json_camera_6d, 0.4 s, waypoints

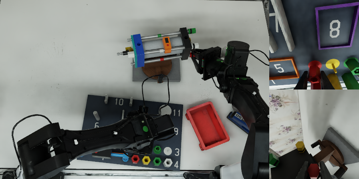R 206 -121 964, -48 -46 74, 9 82 57, 19. L 6 188 946, -1 35 94, 98 19 -6, 20. Camera 990, 1 -34 -94
{"right": {"position": [0.206, -0.121, 0.964], "rotation": [0.870, -0.342, 0.355, 0.090, 0.818, 0.568], "gripper": 0.019}, "left": {"position": [0.006, 0.188, 0.946], "rotation": [0.197, -0.918, 0.345, 0.980, 0.188, -0.059], "gripper": 0.020}}

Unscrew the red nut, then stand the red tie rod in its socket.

{"right": {"position": [0.206, -0.121, 0.964], "rotation": [0.870, -0.342, 0.355, 0.091, 0.818, 0.568], "gripper": 0.000}, "left": {"position": [0.008, 0.192, 0.954], "rotation": [0.197, -0.919, 0.341, 0.980, 0.187, -0.061], "gripper": 0.000}}
